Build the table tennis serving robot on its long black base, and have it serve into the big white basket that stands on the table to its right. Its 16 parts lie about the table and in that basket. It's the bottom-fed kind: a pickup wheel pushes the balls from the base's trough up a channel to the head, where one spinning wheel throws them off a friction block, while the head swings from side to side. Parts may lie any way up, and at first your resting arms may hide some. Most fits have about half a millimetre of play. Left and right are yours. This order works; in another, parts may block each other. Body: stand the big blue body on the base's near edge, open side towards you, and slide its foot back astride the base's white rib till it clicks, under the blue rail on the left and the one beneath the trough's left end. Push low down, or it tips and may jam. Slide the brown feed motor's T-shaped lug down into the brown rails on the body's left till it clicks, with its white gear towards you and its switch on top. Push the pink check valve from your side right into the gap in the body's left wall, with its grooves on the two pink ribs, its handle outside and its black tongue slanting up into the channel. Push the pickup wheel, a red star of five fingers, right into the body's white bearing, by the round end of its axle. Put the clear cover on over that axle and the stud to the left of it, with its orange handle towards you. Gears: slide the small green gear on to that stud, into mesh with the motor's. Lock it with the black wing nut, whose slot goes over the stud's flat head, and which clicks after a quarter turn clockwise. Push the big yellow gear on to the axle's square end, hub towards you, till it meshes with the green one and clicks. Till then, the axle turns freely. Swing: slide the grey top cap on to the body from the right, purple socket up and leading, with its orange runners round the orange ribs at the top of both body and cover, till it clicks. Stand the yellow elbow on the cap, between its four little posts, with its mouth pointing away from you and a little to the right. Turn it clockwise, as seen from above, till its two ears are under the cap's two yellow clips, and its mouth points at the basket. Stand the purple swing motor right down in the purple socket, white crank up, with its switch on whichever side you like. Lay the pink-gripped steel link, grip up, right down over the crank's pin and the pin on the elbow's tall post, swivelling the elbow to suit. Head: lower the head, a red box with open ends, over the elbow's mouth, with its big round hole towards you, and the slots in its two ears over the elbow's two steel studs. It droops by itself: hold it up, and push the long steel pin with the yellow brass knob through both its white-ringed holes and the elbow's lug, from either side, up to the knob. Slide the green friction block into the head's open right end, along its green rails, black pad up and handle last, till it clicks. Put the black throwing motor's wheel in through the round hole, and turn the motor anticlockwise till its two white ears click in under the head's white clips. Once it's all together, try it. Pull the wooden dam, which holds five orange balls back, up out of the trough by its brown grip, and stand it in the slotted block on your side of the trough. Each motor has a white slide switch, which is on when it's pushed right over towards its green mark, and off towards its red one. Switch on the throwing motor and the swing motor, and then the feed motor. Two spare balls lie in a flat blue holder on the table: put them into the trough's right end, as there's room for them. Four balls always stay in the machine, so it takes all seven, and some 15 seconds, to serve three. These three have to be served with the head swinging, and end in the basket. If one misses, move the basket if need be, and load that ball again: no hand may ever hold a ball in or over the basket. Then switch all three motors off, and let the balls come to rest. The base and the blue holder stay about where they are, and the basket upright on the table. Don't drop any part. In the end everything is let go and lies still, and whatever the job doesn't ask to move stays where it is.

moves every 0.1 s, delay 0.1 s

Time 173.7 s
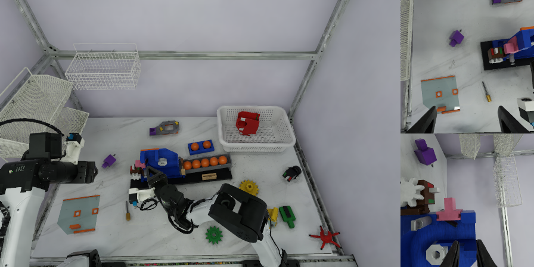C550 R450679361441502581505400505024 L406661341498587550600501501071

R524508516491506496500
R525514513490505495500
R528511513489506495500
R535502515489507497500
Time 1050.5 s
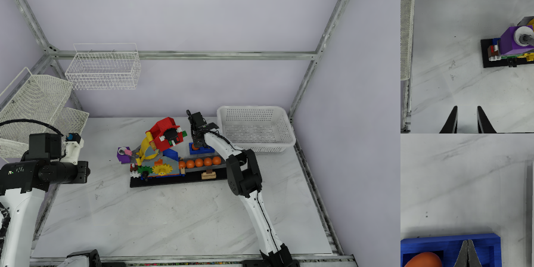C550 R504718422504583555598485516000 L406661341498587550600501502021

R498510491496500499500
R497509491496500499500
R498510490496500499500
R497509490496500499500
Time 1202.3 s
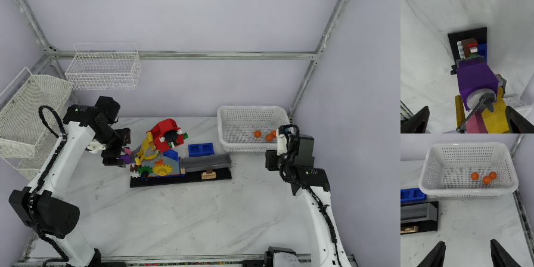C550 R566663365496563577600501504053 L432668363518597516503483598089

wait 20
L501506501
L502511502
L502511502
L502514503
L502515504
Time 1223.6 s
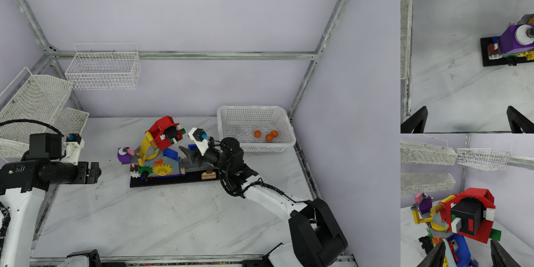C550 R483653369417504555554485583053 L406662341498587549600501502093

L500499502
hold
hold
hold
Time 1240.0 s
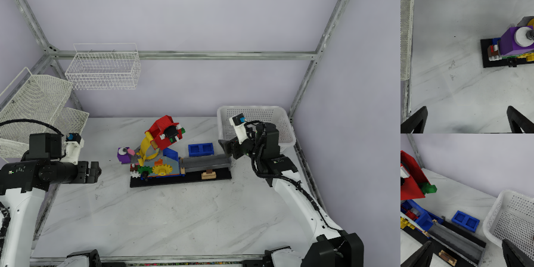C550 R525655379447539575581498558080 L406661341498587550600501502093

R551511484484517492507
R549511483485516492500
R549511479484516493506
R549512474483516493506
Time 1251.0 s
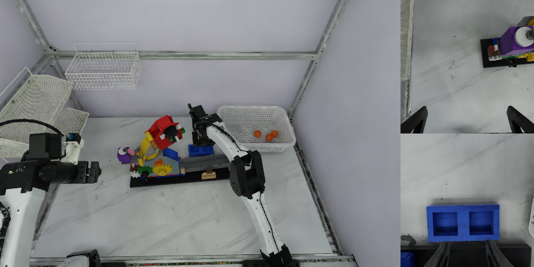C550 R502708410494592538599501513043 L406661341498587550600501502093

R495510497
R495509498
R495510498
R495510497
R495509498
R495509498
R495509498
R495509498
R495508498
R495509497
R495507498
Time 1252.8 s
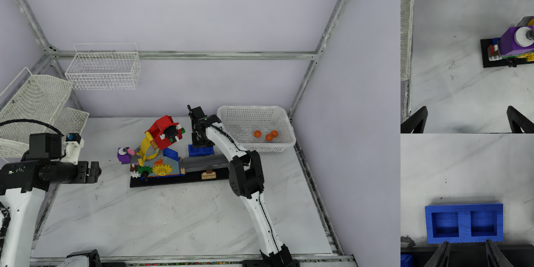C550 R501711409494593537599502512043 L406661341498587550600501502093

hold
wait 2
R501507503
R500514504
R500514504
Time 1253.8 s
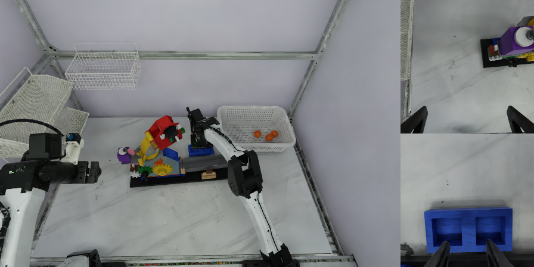C550 R499715411493593537599502512043 L406661341498587550600501502093

R503514502
R504513501
R505514501
R505515501
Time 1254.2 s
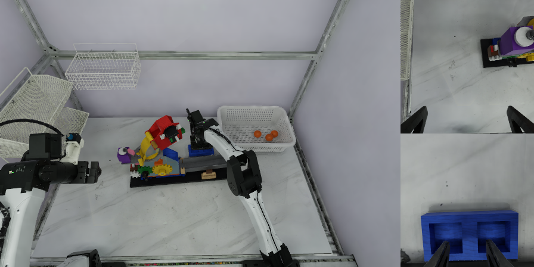C550 R499717411493592538599503512043 L406661341498587550600501502093

R504514501
R504512500
R504509500
R505507499
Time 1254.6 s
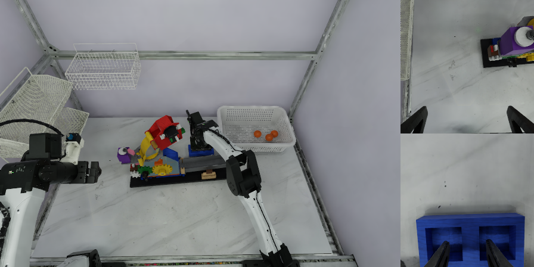C550 R499720412493592537599503512043 L406661341498587550600501502093

R505506499
R504505499
R504505499
R505505499
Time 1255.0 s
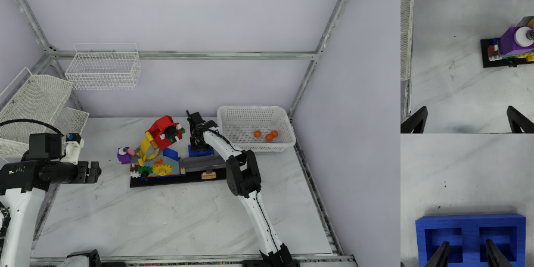C550 R499720412493592537599503512043 L406661341498587550600501502093

R505505499
R505505499
R504505499
R504505499
R505505499
R505505499
R505505499
R504505499
R504505499
R504505499
R505504499
R505504499
R504504499
R503504498
R503504498
R503504498
R504504498
R504504498
R503503499
R502501500
R502500500
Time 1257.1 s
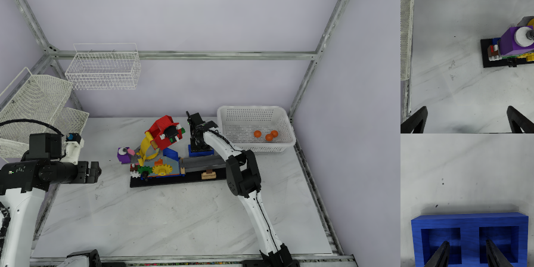C550 R499721411493593537599502512043 L406661341498587550600501502093

R502500500500499500472
R502500500500499500473
R502500500500499499486
R502500500
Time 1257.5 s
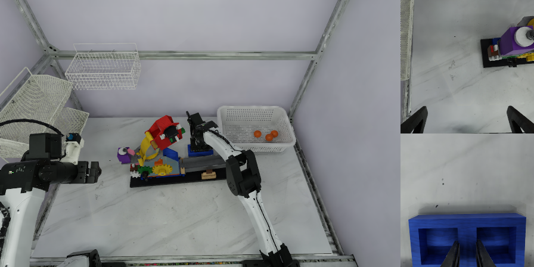C550 R499721411493593537599502512020 L406661341498587550600501502093

R502500500
R502500500
R502500500500499500506
R503500500
R502500500
R502500500
R502500500
R502500500
R502500500
R502500500
R502500500
R502500500
R503500500
R502500500
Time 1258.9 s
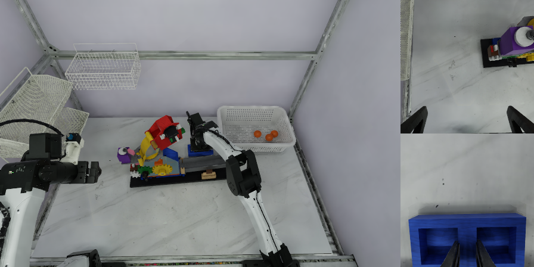C550 R499721411493593537599502513020 L406661341498587550600501502093

R503500500
R502501501499497499500
R501501502498495500500
R501501505498494500500
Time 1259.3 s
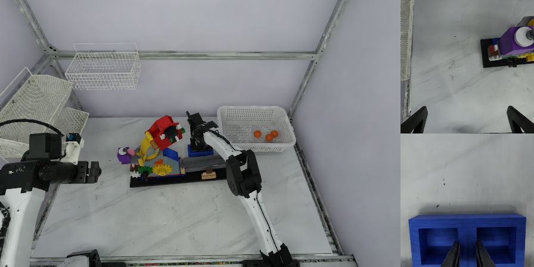C550 R499721411492593537599503515020 L406661341498587550600501502093

R501501507498493500500
R502500508500493499500
R502499507500493499500
R501499505500495499500
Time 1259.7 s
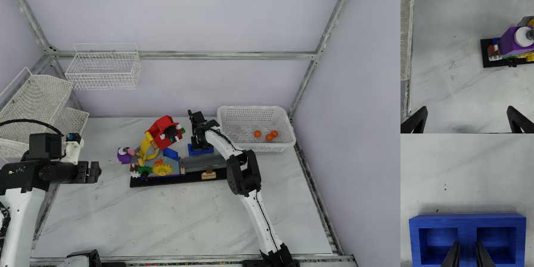C550 R499721414490593536598503521020 L406661341498587550600501502093

R500499504500497499500
R500499502
hold
hold
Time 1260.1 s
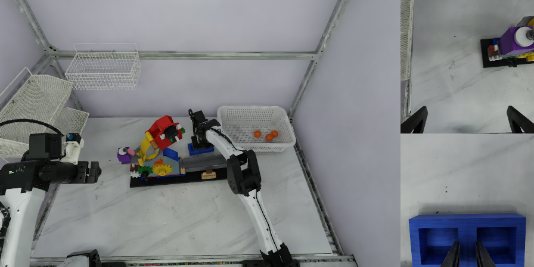C550 R499721415489593536597503524020 L406661341498587550600501502093

hold
R500499501500500499522
R500499500500500499522
R500499499500500500514
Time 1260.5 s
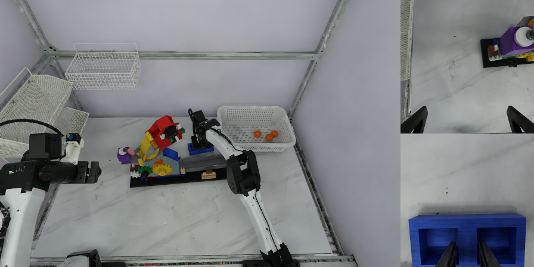C550 R499721415489593536597502525040 L406661341498587550600501502093

hold
R500498500
R500498500
R500498500
R500498500
R500498500
R500498500
R500498500
R500498500
R500498500
R500498500
R500498500
R500498500
R500498500
R500498500
R500498500
R500491498
R500483497
R500477496
R500469495
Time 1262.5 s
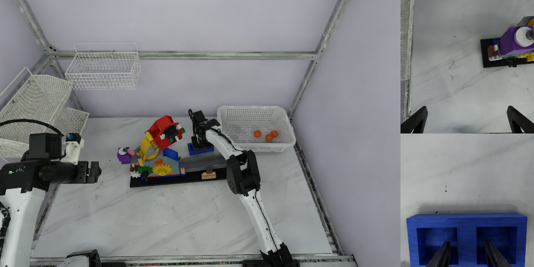C550 R499722414489593535597502525041 L406661341498587550600501502093

R499462496
R498460495
R498464497
R498469498
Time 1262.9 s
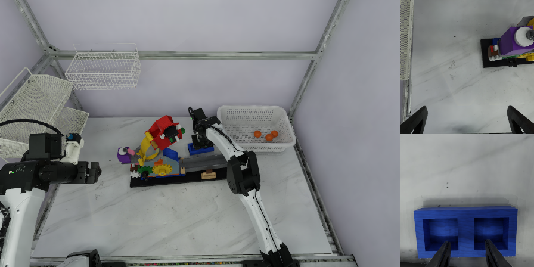C550 R500717413490594534597502525041 L406661341498587550600501502093

R499475498
R499478498
R499479499
R498479500503501501500
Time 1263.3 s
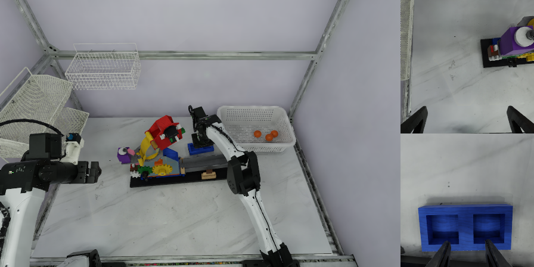C550 R500716413490594533597502525041 L406661341498587550600501502093

R498479500503501501500
R499479500503501501500
R499479501503501501500
R499479501503501501500
R498479502503501501500
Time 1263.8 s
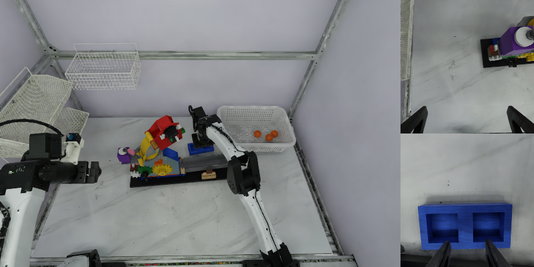C550 R500715413490594533597502525041 L406661341498587550600501502093

R498482502503501501500
R499485501503501501500
R500490499
R500490499
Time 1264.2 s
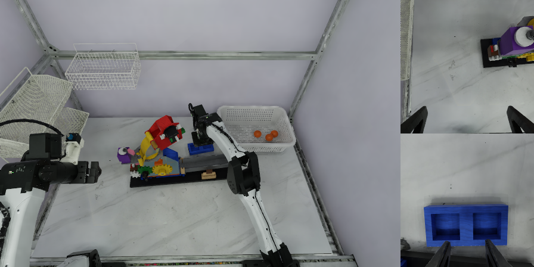C550 R500714413490594533597502525041 L406661341498587550600501502093

R499487501
R498485502503501501500
R498484502503501501500
R498484502503501501500
R498485502503501501500
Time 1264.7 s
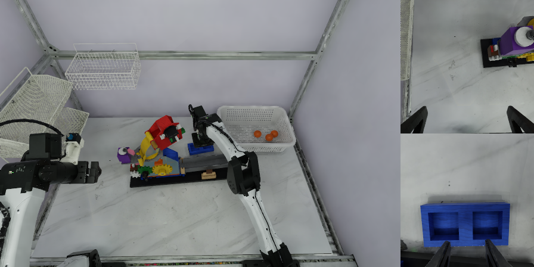C550 R500714413490594533597502525041 L406661341498587550600501502093

R498486501503501501500
R499487501503501501500
R499487501503501501500
R499487501503501501500
R498484502503501501500
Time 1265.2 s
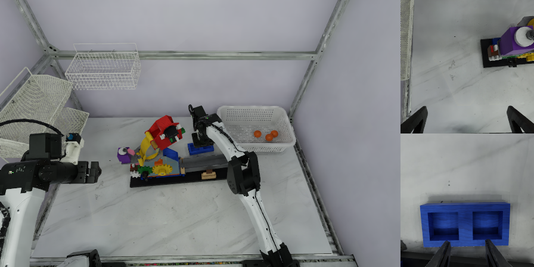C550 R500714412490594533597501525041 L406661341498587550600501502093

R498483502504501501500
R498483503504501501500
R498484502504501501500
R499483503504501501500
R498484502504501501500
R499483503504501501500
R499483502503501501500
R499483502504501501500
R498483502504501501500
R498483502504501501500
R498482503504501502500
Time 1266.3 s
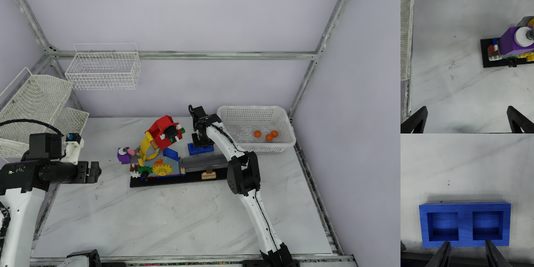C550 R500715412490594533597501525041 L406661341498587550600501502093

R498482503504501501500
R498482503504501501500
R498482503504501501500
R500469494504501502500
R501456486504501502500
R505446478504501502500
R507440477505502502500
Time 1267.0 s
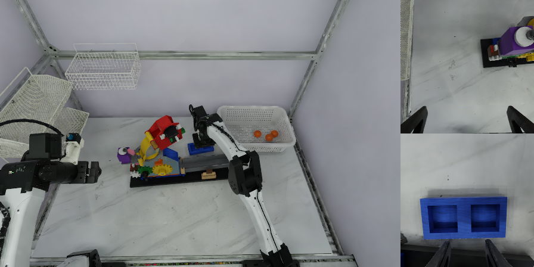C550 R502711410490594533597501525041 L406661341498587550600501502093

R513447474504502502500
R518456473502502501500
R523465471
R526467473501503501500
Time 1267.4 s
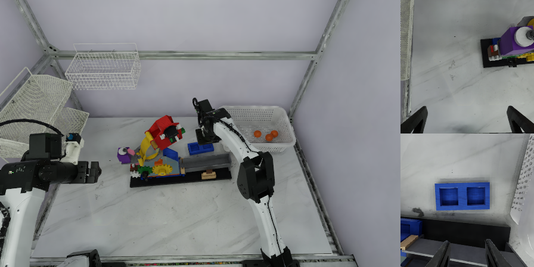C550 R505695402489593536597502524041 L406661341498587550600501502093

R530470471502503501512
R532471472503503502512
R526474476503502502507
R523475478504502503513
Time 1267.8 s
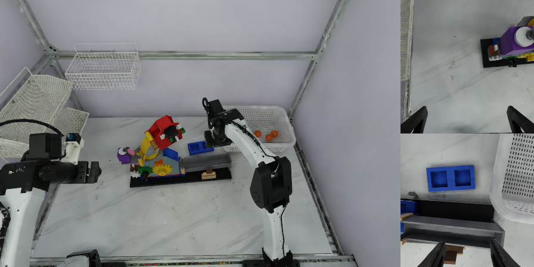C550 R517686392491593536598502520053 L406661341498587550600501502093

R523478476504501503513
R523482474504501502507
R523478475505501503513
R522474477506502503513
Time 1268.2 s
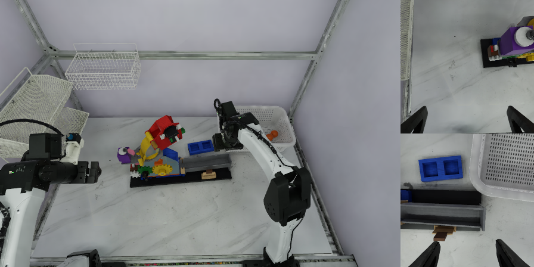C550 R525680383491592539599503517071 L406661341498587550600501502093

R521477479506502503507
R522477477505502503513
R522479474505503503512
R521480475504503503506
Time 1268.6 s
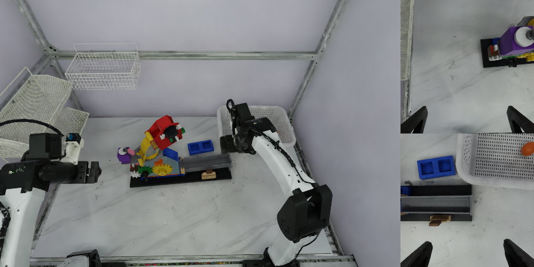C550 R534672376490589544599504513090 L406661341498587550600501502094

R521481471504503503500
R521483471504503503500
R520488470503503503500
R512493478
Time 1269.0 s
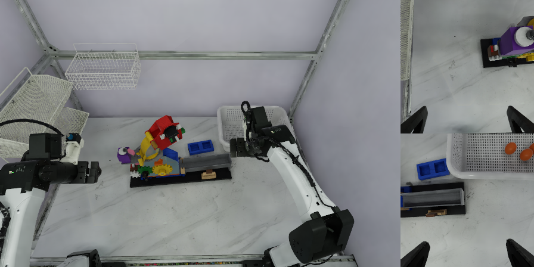C550 R542665368490586550599507507090 L406661341498587550600501502094

R509496482501501502500
R507499484
R508500483500501501500
R507498484
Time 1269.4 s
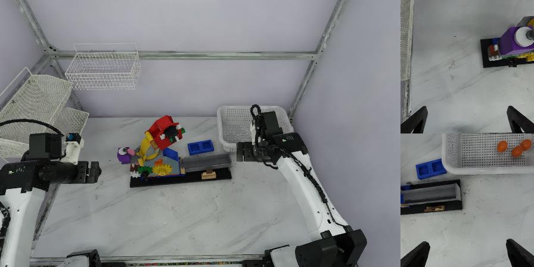C550 R545663363491585552600508505090 L406661341498587550600501502094

R505498486
R504500489500500501500
R504502490
R503502490500500501500
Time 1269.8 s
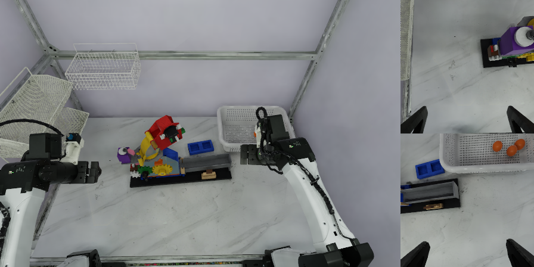C550 R547661360491584554600508504090 L406661341498587550600501502094

R503500490
R502500492
R501501495
R500504496
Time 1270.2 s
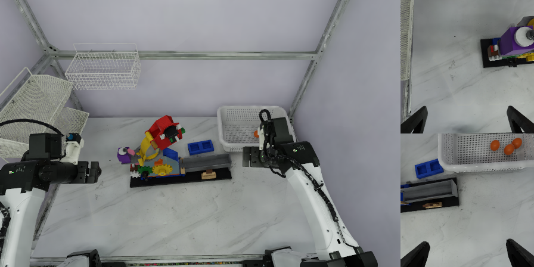C550 R548660358491583555600509503090 L406661341498587550600501502094

R499505497
R498504498
R498503498
R498502498
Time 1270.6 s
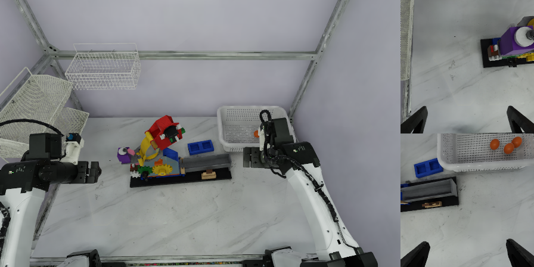C550 R549661358491583554600509503090 L406661341498587550600501502094

R498502498
R499502498
R498502498
R498502498
R498502498
R498502498
R498502498
R499502499
R499502499
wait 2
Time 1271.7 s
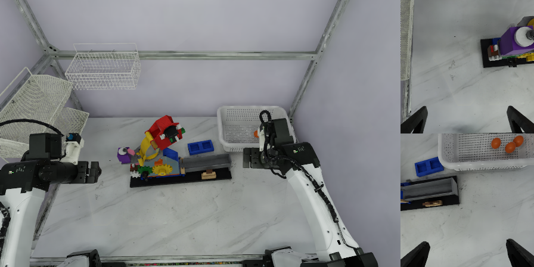C550 R548661357490584554600509504090 L406661341498587550600501502094

hold
hold
hold
hold
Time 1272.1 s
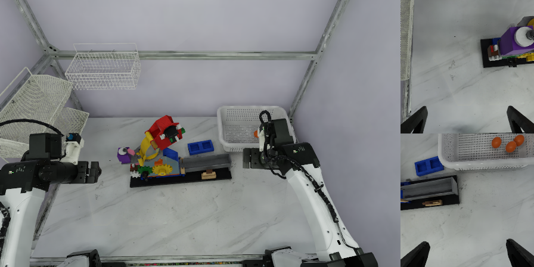C550 R548661357490584554600509504090 L406661341498587550600501502094

hold
hold
hold
hold
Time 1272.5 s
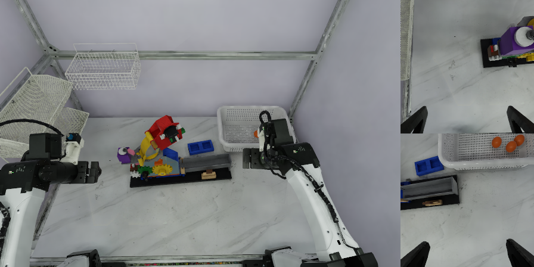C550 R548662357490584554600509504090 L406661341498587550600501502094

hold
hold
hold
hold
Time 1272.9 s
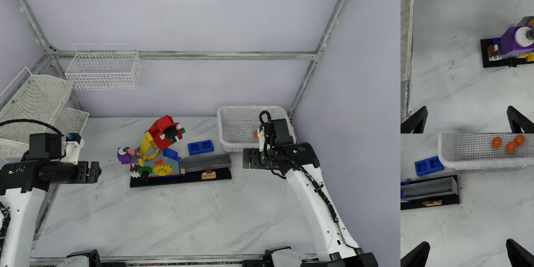C550 R548662357490584554600509504090 L406661341498587550600501502094

done
